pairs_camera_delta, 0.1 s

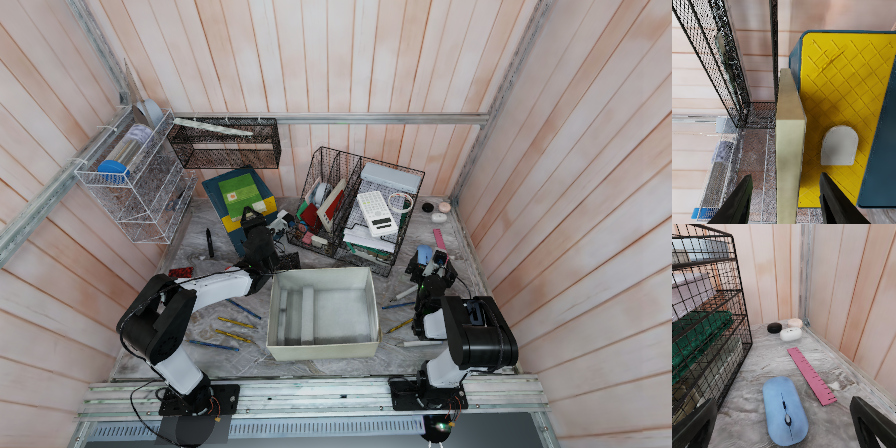R 307 111 897, 33 -66 67, 94 29 -18, 97. L -264 -26 862, -46 -69 56, 0 63 77, 49. Camera 886, 0 -63 -77

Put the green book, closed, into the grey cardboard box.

L: position x=-3 y=-6 z=+5 rotation rx=+0.4 ry=+0.5 rz=+0.0 grip=-1
